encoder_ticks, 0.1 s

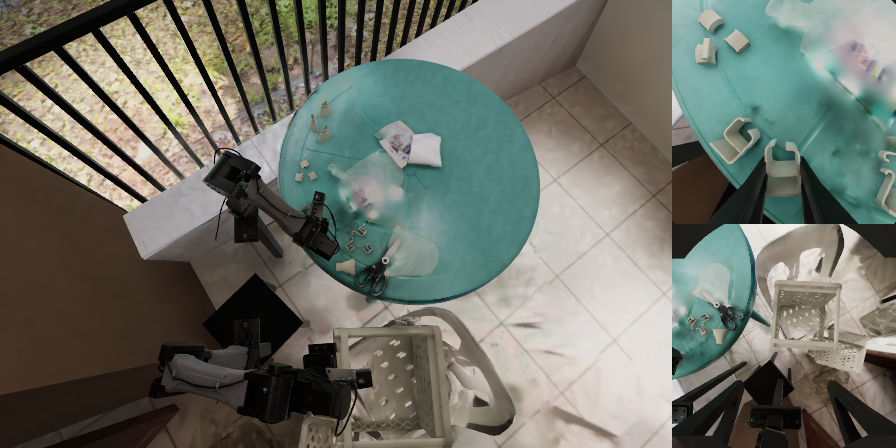R joints -13 77 99 -85 -6 -12, 275 -268 314, 44 3 -90, 3 -100 -2, 92. L joints -35 96 51 -53 -30 -107, 241 173 43, 18 49 -85, 94 -35 0, 31. Camera 279 -166 1180, 2 27 -96, 100 -7 0
1904,2927,3170,1078,1976,1910,92,1649,3142,2626,1448,1711,833,31

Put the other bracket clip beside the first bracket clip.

1904,2927,3170,1078,1976,1910,92,1642,3154,2617,1459,1711,817,0
